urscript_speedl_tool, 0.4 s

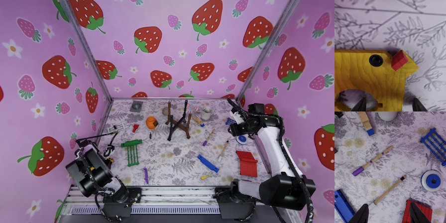R 376 669 419, -12 89 45, 97 0 25, 50. L -392 867 273, -1 100 -1, 93 0 -37, 55. Camera 882, -1 77 64, 100 1 0

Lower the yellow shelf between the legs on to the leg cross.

speedl(in_tool([0.000, 0.000, 0.000, 0.00, 0.00, 0.00]), a=5) # right
rq_move(119) # right
speedl(in_tool([0.000, 0.001, -0.005, 0.00, 0.00, -0.02]), a=5) # left
rq_move(255) # left
